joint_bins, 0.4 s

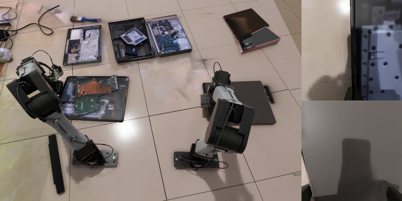R joints -16 85 43 -29 13 -15, 275 -350 39, 24 -31 -92, -10 -95 29, 92. L joints 39 115 84 -52 7 44, 325 468 44, 17 -2 -99, -10 -100 0, 5. Camera -146 -41 847, 47 2 -88, 2 -100 -1

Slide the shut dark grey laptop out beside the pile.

114 131 130 132 115 113 255 128 128 128 128 128 128 0
